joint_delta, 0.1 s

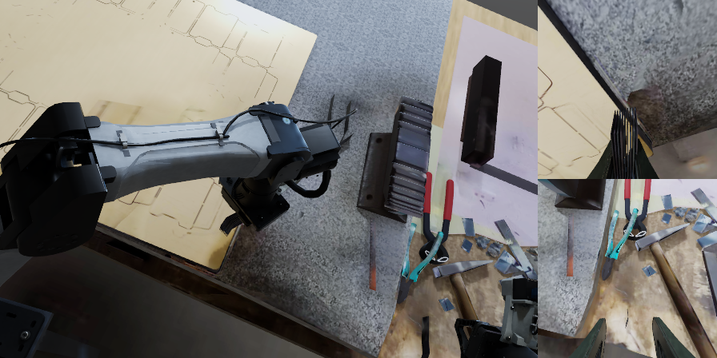R joints -54 57 40 -54 -28 -53, 185 -427 120, 56 5 -83, 8 -100 0, 45. L joints -51 129 113 -74 0 -16, 271 -32 71, -1 1 -100, -58 -81 0, 18. Camera 1 -7 726, 47 -6 -88, 25 -95 20

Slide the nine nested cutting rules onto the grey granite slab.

R502499501500497504501 L467556588466501464496
